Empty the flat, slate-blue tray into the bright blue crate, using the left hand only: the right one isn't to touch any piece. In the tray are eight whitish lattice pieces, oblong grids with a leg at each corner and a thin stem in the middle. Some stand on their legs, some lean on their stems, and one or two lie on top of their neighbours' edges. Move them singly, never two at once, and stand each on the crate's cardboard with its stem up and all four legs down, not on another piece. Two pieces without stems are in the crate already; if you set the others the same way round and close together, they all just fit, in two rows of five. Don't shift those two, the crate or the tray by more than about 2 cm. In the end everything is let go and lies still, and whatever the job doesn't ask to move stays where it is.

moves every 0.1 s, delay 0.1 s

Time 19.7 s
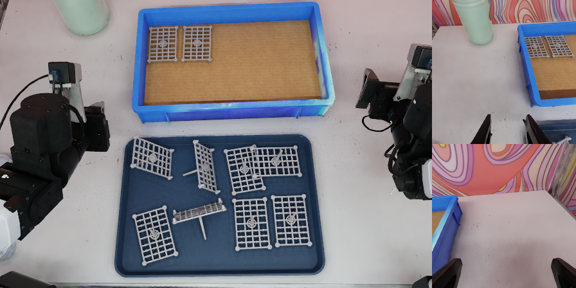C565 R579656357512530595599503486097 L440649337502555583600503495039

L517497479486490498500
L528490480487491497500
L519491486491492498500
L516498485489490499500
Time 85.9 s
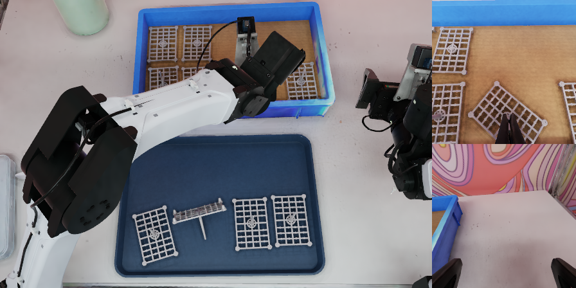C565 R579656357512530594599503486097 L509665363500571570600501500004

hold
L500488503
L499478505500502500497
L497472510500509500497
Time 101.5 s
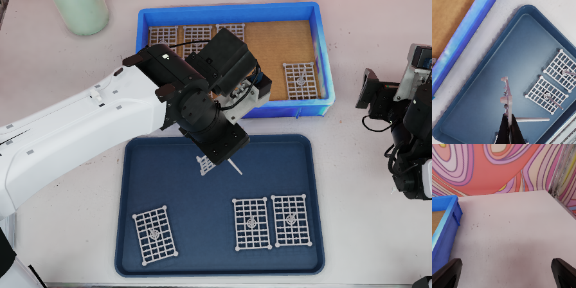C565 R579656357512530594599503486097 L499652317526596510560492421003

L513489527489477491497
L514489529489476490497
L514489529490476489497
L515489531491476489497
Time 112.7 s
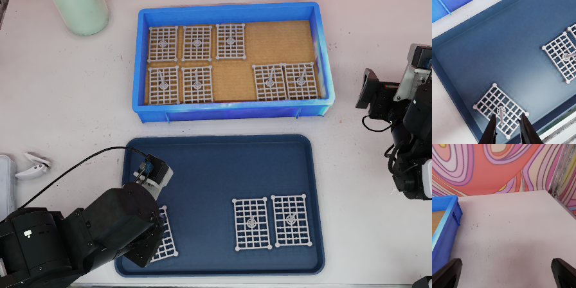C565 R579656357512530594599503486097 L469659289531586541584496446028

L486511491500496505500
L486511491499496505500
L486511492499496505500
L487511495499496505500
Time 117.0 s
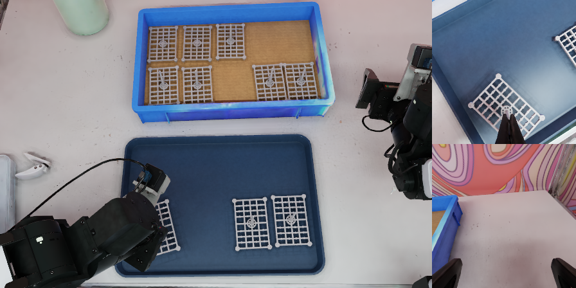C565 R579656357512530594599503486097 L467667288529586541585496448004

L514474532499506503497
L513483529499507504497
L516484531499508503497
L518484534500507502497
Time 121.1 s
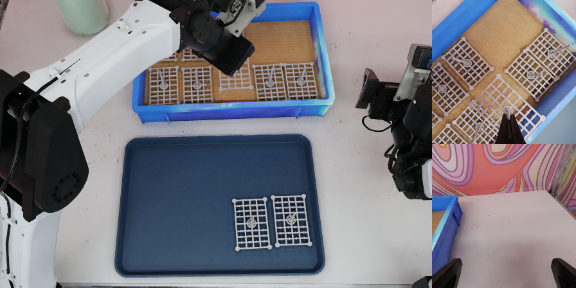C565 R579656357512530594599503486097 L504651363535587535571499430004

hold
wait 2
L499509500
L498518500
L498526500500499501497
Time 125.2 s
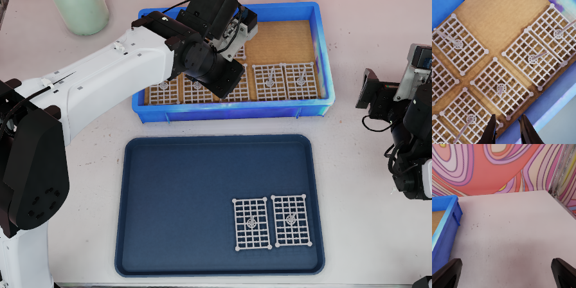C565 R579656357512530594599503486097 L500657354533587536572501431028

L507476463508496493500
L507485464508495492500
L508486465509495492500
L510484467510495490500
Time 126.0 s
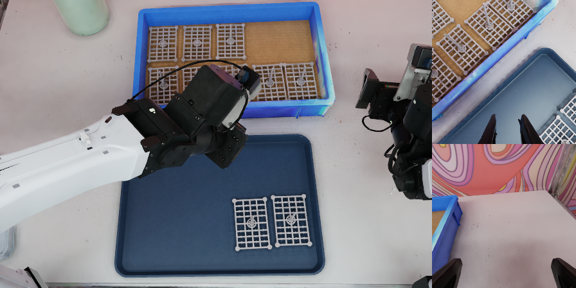C565 R579656357512530594599503486097 L502656324538582544574502432028

L512491472511493488500
L512491472511493488500
L513491472511492488500
L512492472510492488500
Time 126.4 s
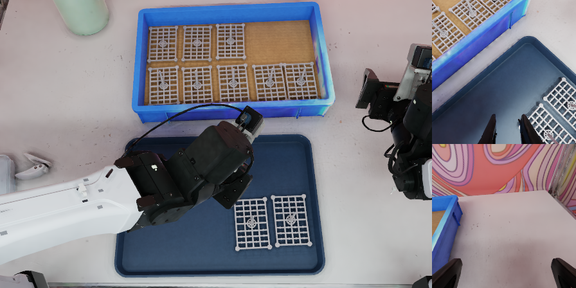C565 R579656357512530594599503486097 L504659311541577549575503434028

L511492472510492488500
L509492476509492489500
L508491480508492489500
L506487491506493490500
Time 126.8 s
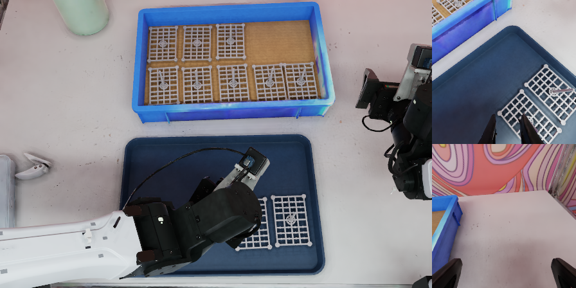C565 R579656357512530594599503486097 L506663299543572554576504435028

L505488493505493491500
L505488493505494492500
L505491490504495493500
L504493491504496494500
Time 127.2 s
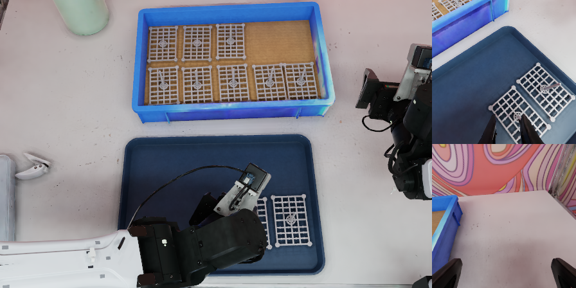C565 R579656357512530594599503486097 L508663294544569558578503437028

L502493495503496494500
L502495496503496495500
L502496496502497496500
L503496495502497496500
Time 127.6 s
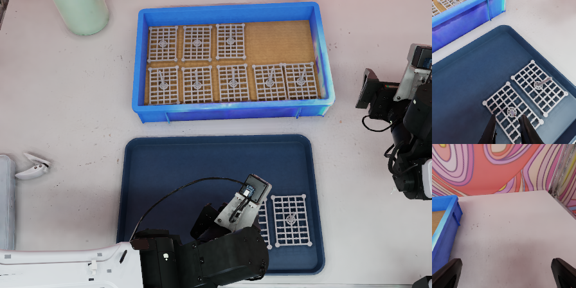C565 R579656357512530594599503486097 L508663291544567559579502438028

L502498495502498497500
L501498497502498497500
L500499500502498498500
L500498502502497498500
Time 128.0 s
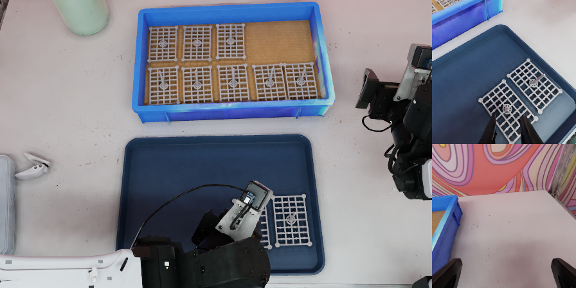C565 R579656357512530594599503486097 L509663289545567559579502438028

L501497502502498498500
L501497502501498498500
L502496502501498498500
L501497501
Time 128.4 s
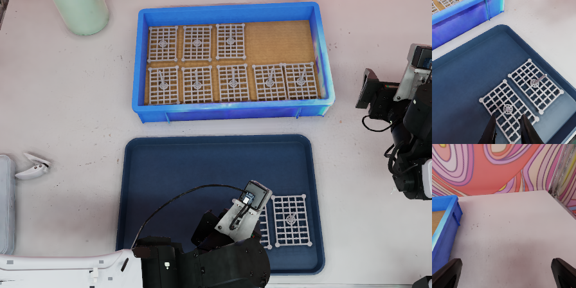C565 R579656357512530594599503486097 L508663289545566560579502439028

L502497501
L502498500
hold
hold
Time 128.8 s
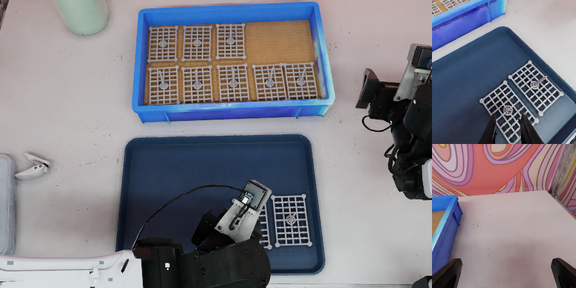C565 R579656357512530594599503486097 L509663290545565561580501440028

hold
L504506503
L507514505500501499500
L508518507
L507518507
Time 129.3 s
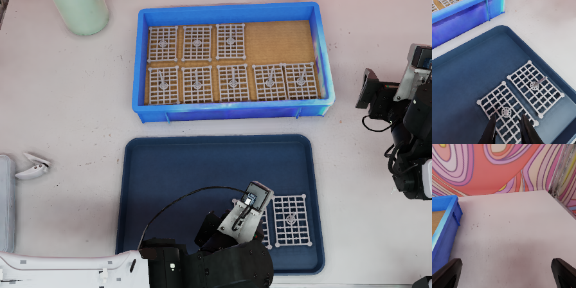C565 R579656357512530594599503486097 L510665290545565561580501440028

L505514506
L504511504
L503507502500503500493
L501505500499503500493
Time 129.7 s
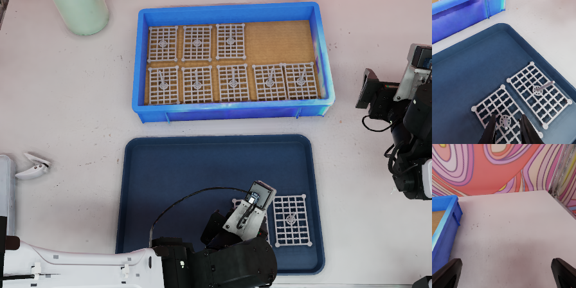C565 R579656357512530594599503486097 L512669292545564562581500441027

L499504499499503501500
L498505499499503502500
L497505499499503502500
L497505499499503502500
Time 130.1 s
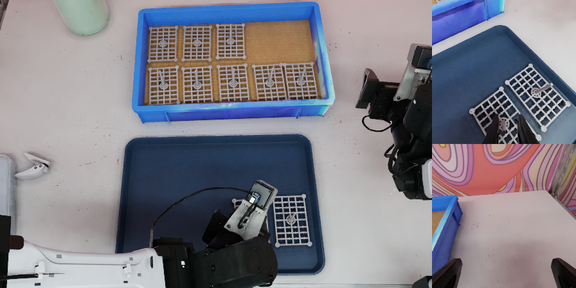C565 R579656357512530594599503486097 L512669292546563562581500441022

L498505499499502502478
L500502499499502501478
L501501499499501500493
hold
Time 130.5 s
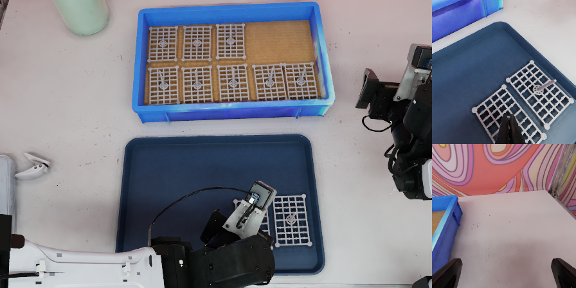C565 R579656357512530594599503486097 L512670292546564561580500440004

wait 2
L500489501
L499478502
L500458511
L502440520
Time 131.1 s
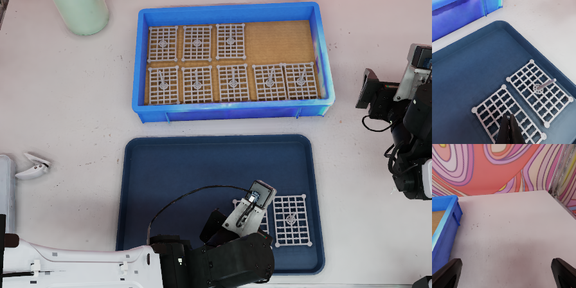C565 R579656357512530594599503486097 L511669292546566560579501439004

L505435537
L503441546502501500497
L499462547501502503497
L499476541500504504497
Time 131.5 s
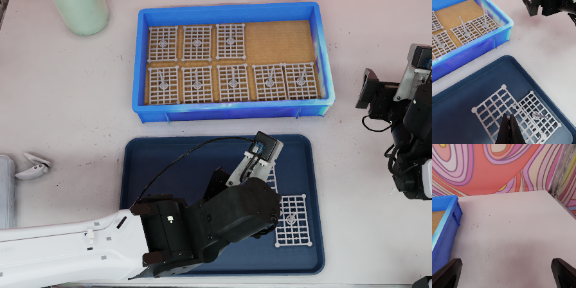C565 R579656357512530594599503486097 L513650305546563562581497442004

L503483537500505504497
L506490524500505503497
L507491527500504502497
L507490531501504501497
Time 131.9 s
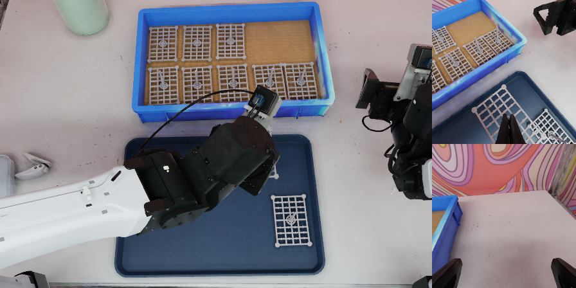C565 R579656357512530594599503486097 L513646318545565561581500441004

L509487541501503500497
L507488533
L508489531501503499497
L508490533501503499497
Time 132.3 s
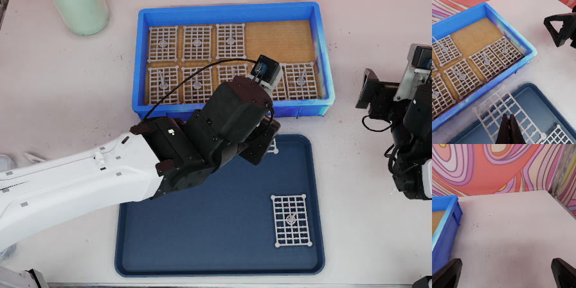C565 R579656357512530594599503486097 L514645329545565561580500441004

L509489541502503499497
L506490534
L506490532502502499497
L508490534501503499497
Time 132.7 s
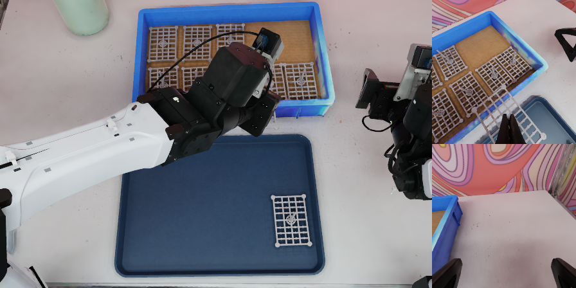C565 R579656357512530594599503486097 L515644341545565561580501440003

L510488542501503499497
L506490534
L505492532
L506493533
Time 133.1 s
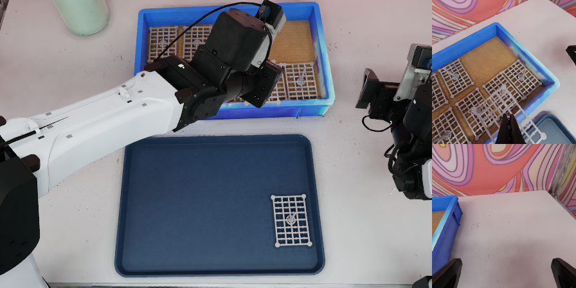C565 R579656357512530594599503486097 L516643353546565561580500440003

L509492541
L506493532
L503495532
L505496533501502500497
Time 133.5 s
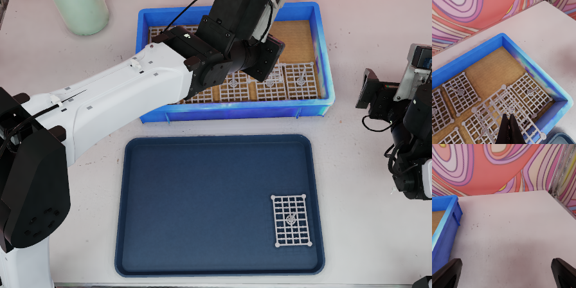C565 R579656357512530594599503486097 L518642364546565560579500439003

L507496541
L504498532
L502501531
L504502530
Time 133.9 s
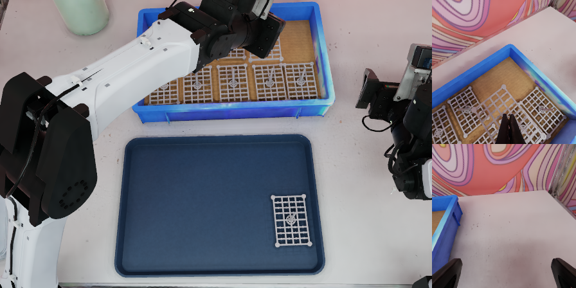C565 R579656357512530594599503486097 L519642376547564561579500439003

L507500534
L504502524
L501506518
L502507513
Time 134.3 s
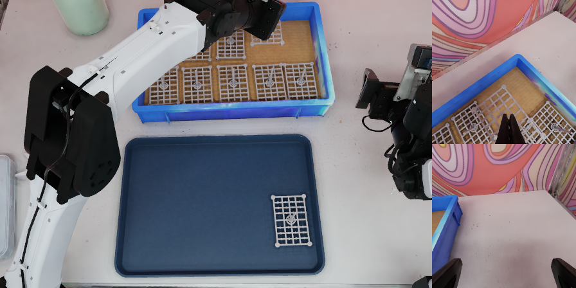C565 R579656357512530594599503486097 L520643385547564561579500438003

L504506515
L503506514
L502505512
L502505509
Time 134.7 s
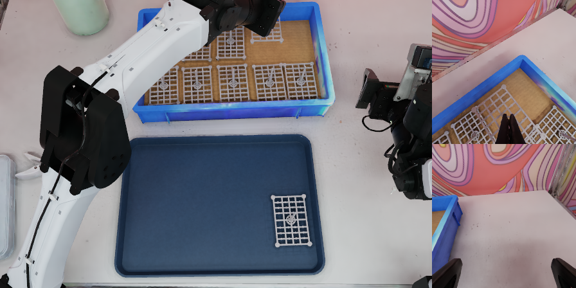C565 R579656357512530594599503486097 L521646389547564560578500438003

L502504506
L502505505
L502506505
L502506505
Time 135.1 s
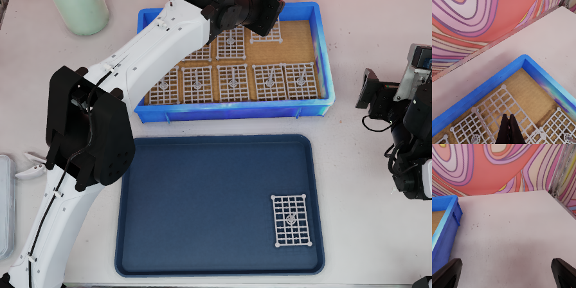C565 R579656357512530594599503486097 L521648391547565560578500438003

L502503505
L503501505
L503500505
L503500505
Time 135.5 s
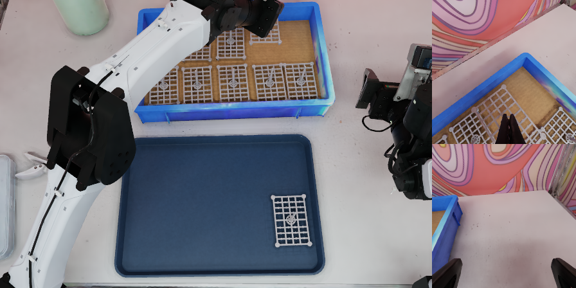C565 R579656357512530594599503486097 L521649391547566559578500438003

L503499505
L503497505
L502494504
L501493503
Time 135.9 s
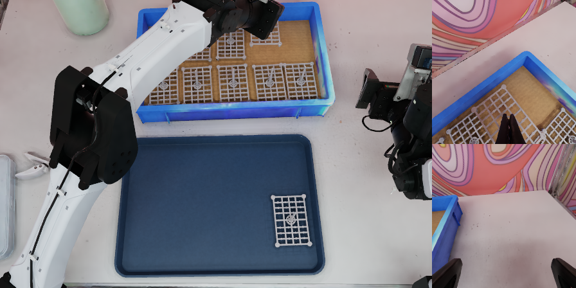C565 R579656357512530594599503486097 L521651391547566559578500438003

L501495502
L500496500
L500497500
hold
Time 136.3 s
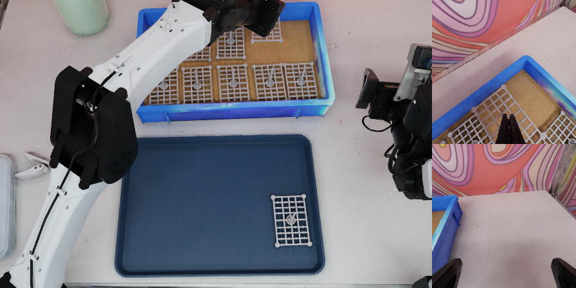C565 R579656357512530594599503486097 L522650392548564560578500438003

hold
L499508500500501499497
L498516501
L498524500499501498497
L497525499
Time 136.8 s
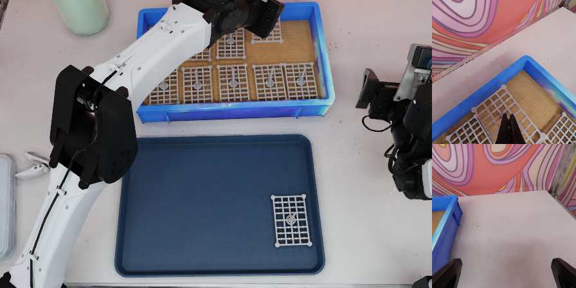C565 R579656357512530594599503486097 L522652393549564560578500437003

L499518499
L501508500
L501506499
L501508499
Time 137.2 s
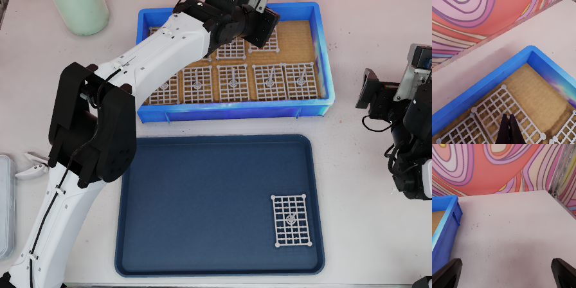C565 R579656357512530594599503486097 L521658393549564559578499437003

L500513498499500499497
L499513497
L499515497
L499517497
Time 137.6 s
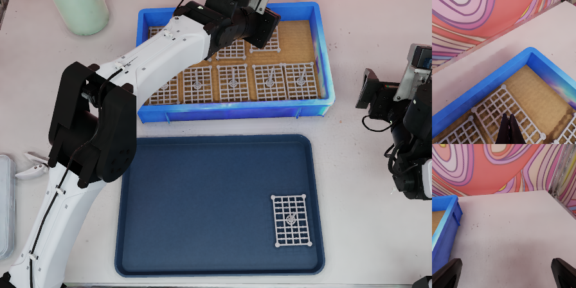C565 R579656357512530594599503486097 L522659393550562560577499437003

L498514497
L498512498
L498512497
L498512497
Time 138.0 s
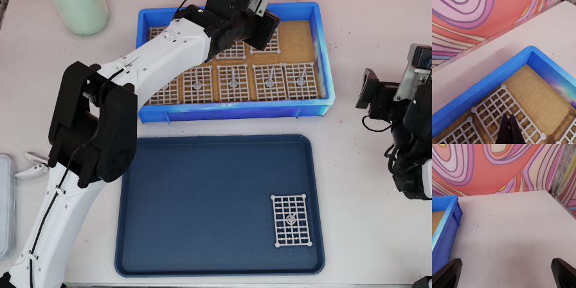C565 R579656357512530594599503486097 L522660393551562560577499436003

L498513497
L498513496
L498512496
L498509497
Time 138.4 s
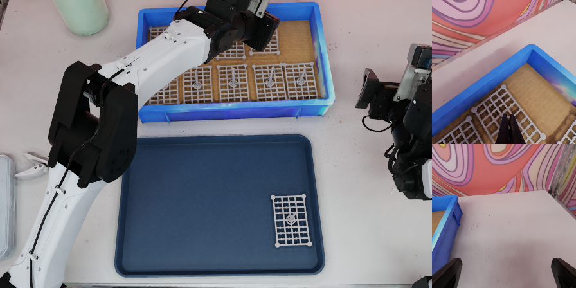C565 R579656357512530594599503486097 L521661393550562560577498436003

L500503499
hold
hold
L500500500500499499526
L500500500500499499526
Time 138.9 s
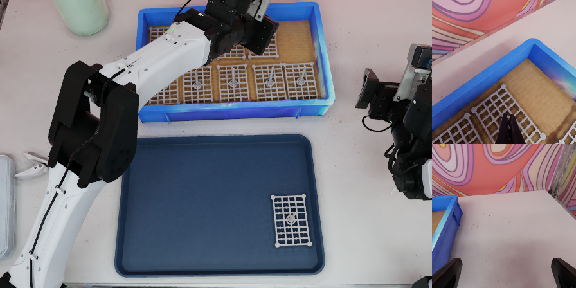C565 R579656357512530594599503486097 L521663392550563559577498437007

L500500500500500500518
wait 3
L497490495
L495481490500502501500
L491466477
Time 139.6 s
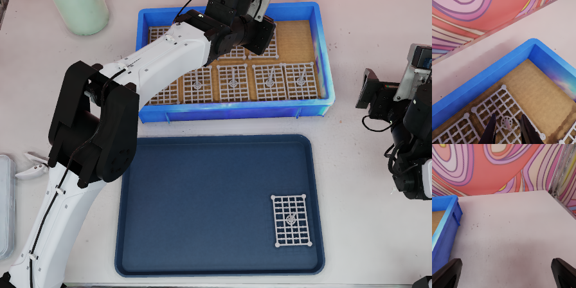C565 R579656357512530594599503486097 L521664392550564559578497437028

L489446466503502499500
L493434460507502497500
L498432460510502495500
L504443461510502494500
